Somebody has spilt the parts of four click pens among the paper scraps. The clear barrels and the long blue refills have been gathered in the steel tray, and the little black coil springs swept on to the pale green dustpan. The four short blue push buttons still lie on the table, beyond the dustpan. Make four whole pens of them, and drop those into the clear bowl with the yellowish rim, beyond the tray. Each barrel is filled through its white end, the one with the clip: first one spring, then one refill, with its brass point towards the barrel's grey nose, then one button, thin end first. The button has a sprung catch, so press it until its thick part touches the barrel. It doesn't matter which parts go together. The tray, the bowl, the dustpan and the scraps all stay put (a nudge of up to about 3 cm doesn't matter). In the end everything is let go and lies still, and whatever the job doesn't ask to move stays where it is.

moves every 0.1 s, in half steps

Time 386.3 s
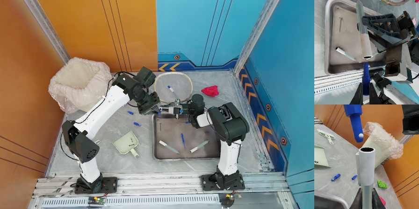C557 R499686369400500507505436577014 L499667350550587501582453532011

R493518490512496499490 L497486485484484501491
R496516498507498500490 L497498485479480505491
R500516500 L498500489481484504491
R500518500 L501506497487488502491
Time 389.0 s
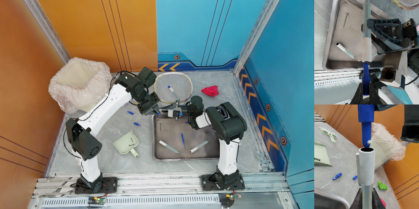C557 R499688368400500505504433574014 L499670351548588496579459545011

L502504506
L503506508
L501506509
L501506512
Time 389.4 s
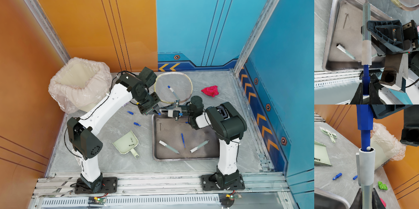C557 R499688368400500505504433574014 L499671352548588496580459544011

L501508512
L500514514
L502520520
R500496500 L502532530
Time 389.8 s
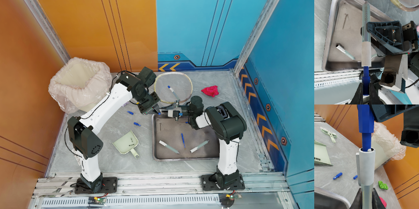C557 R499689368400501506504434575014 L499672353549587495579458545011

R500494500 L503540539
R499490498 L502544542
R497486495 L501538533503500505491
R497488495 L499522520505500504491
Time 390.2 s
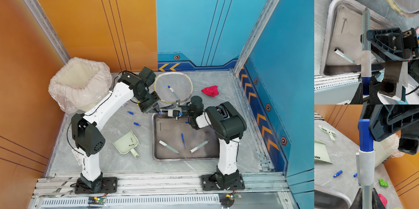C557 R499690369400502507504435576014 L499675356550586494579458545010

R497484495 L500516514506500505491
R497484495 L500516514506498505491
R497486495 L498500501506498505491
R497486495 L498484487506498505491
R497486495 L500484486505498504491
R497486495 L495484489505498504491
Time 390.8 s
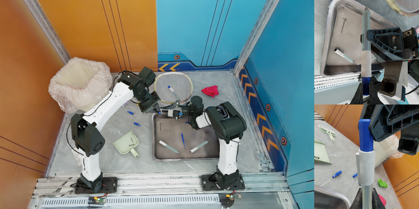C557 R499689369400501507505434575014 L499675356550587494579458545011

R497490495 L496488491505498504491
R498492497 L497490492503498505491
R499494498 L497490492505498504491
R501494497 L498490494505498504491
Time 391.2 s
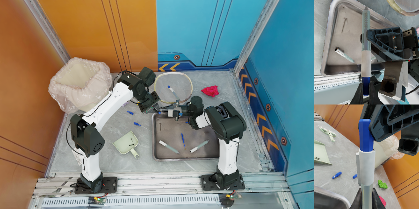C557 R499689368400501506504434575014 L499675355549587495579458545011

R499494498 L497490495
L498492497
hold
R502504503
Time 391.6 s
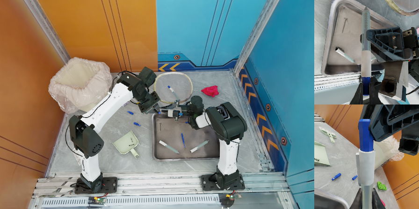C557 R499688368400500506504433574014 L499673355548587496579458544011

R502504503
R502504503
R502504503
R502504503
R502504503
R502504503
R502504503
R502504503
R502504503
R502504503
R501504502
R501504502
R501504502
R501504502
R501504502
R501504502 L500500500500500500521
R501504502 L500500500500500500521
R501504502 L502500499499500498517
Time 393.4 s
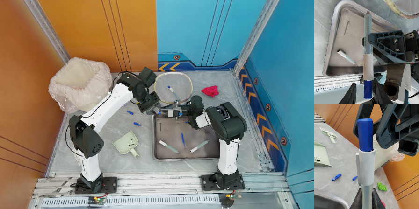C557 R498687368400500505503433574014 L498674355546589498580459544030

R500506500 L505496497
R500506500 L505494497
R500506500 L505494497
R501506502 L507494495
R501506502 L507494495
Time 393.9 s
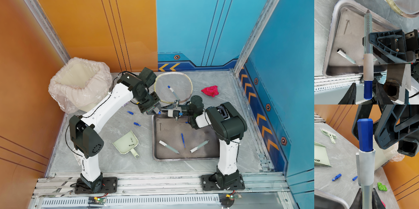C557 R498687368400500505503433574014 L498674355547588497580459545030

R494490526492508498490 L496480498
R487476552484516499490 L486468500
R482462576479522498490 L478454500
R486466568480520499490 L476458504
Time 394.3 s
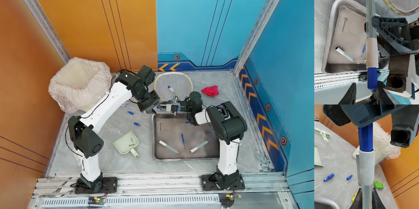C557 R497684375400500510507436576014 L498670355549587497579457544030

R486466568476522497490 L468476503504510502500
R484468569471524496490 L463494499507518503500
R483460577468526495490 L461498500511524502500
R483452582463530496490 L458504500517530500500
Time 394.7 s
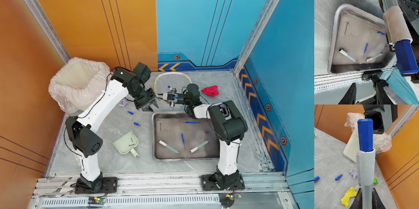C557 R495678386402503520515444582014 L494669356549587497581456538030

R486454582461532496490 L456510496520534498500
R490466567463528496490 L464508498520530498500
R495468567459530494490 L468510503525534495500
R496468568457532493490 L470514506530538494500
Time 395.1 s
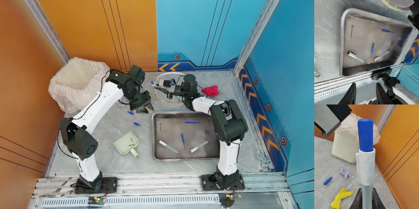C557 R493672397406509532526458587014 L488672355549587496586453523030

R500464570455536492490 L463524503533544495500
R502466567453538491490 L462524504536546492500
R508484558450540491490 L462524504538546491500
R511494551449540489490 L463524503539548493500
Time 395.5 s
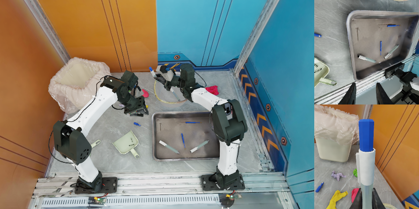C557 R493666407413519545540474588014 L481678353550587497587450500030

R517508542449540486490 L465524502540548492500
R519516538449540486490 L468526500542548493500
R523530530450538484490 L467528498542548493500
R528542527449538482490 L467528498542546493500
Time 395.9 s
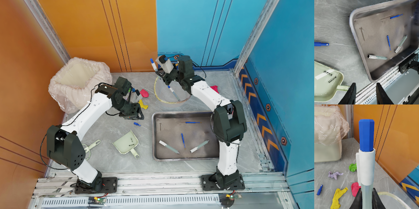C557 R496662413424533555555489583014 L476684351552586499583450475030

R529558521448538480490 L468530495542546493500
R532570515446538479490 L467532494540546494500
R535578505447538476490 L469532490543548495500
R538580498449536475490 L470532492543548495500
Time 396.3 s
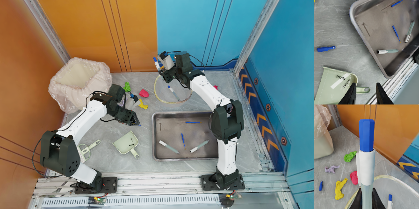C557 R500666415438552558569501572014 L470690347553585502574454451030

R542578493450536474490 L471534486543546495500
R545578488452536472490 L472532488543546495500
R548580482454536471490 L471534483543546495500
R551582475454534469490 L473534485543546495500
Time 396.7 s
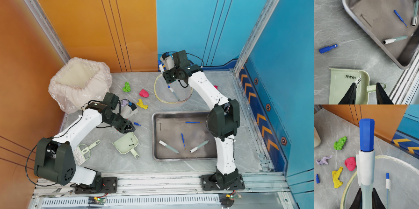C557 R507673414455570555581506559014 L464697342555583504562463431030

R553586471455534466490 L475538481544546497500
R554590470456532465490 L476538480544546497500
R547602477460528467490 L478534479542544498500
R540614487464524469490 L480530482539540497500
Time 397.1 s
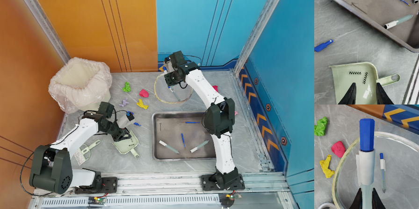C557 R513683411473584547589504545014 L459704336556582507547475415030

R528608495470520474490 L486524487535534498500
R513608508479512480490 L488524486532532497500
R502596513489506488490 L491522487529530497500
R495582521494502492490 L491522487525526497500
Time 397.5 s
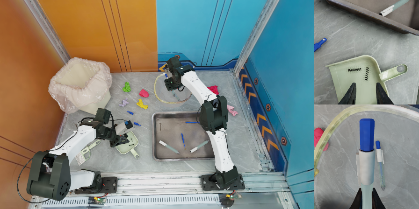C557 R516697412483590539592501539014 L457709332558581510534487407030

R490568521 L494516492522522497500
R491568518 L495518496518518498500
R491562516 L496520498515514497500
R494554512 L499522498511512498500
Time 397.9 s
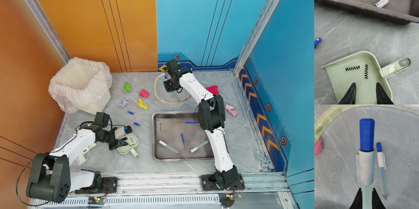C557 R515703414483590540592500538014 L456712330558581511527494404030

R494552509 L499518498511510498500
R496556505 L500516500508508497500
R498560501497500495490 L500516500506506498500
R499562498494500495490 L500514500505506497500
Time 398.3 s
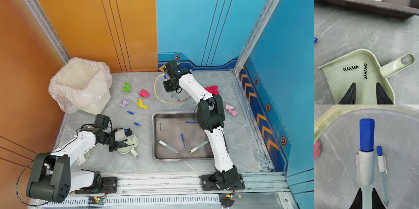C557 R514705416483590541592500538014 L456715330558580512524498403030

R499560498494500495490 L499514498505506497500
R498552501497500495490 L499514498503506498500
R498544501 L499512498
R499542498497498495490 L500508500
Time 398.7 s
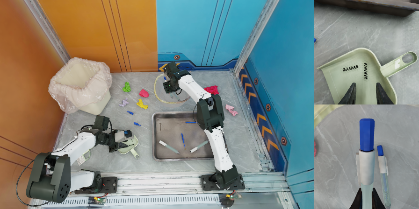C557 R514708416483590541593500538014 L455716330559580513522500402030

R499538496495498496490 L500508500
R499540496494498495490 L499508498
R500540493494498495490 L501508497
R500540493494498495490 L501506497
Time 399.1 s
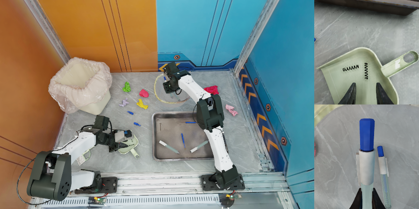C557 R514709416483590541593500538014 L455717330559580513521500402030

R501534494494498495490
R501522494
R501510497
hold
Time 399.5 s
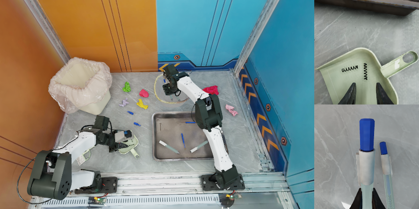C557 R514713416485591538593500538014 L455717330560579512521499402030

R502494499
R502496499
R502494499
R502496499
R502496499
R502496499
R502496499
R502496499
R500496500
R500496500
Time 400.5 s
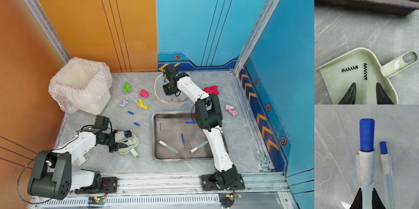C557 R514713416485591538592499539014 L455717330560579512521499402030

R500494500
R501494502
R499494503
R499494503
R499494503
R499494503
R499494503
R499494503503500501524
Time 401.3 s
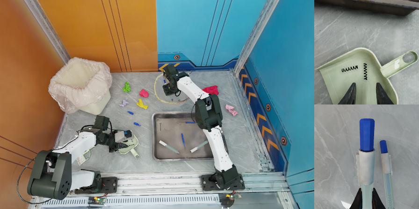C557 R514713415485591538592499539015 L455717330560579512521499402030

R499494503503500501524
R499494503503500501520
R499494503
R499494503
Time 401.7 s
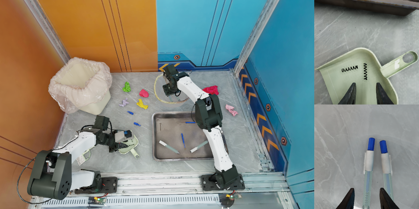C557 R514713415485591538592499539037 L455717330560579512521499402030

R499494503
R498496501
hold
R502470492
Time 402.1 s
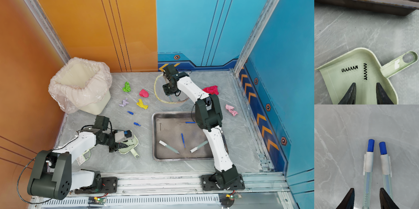C557 R514713416485591539592499538037 L455717330560579512521499402030

R506444484
R511420470
R514406464
R515406455
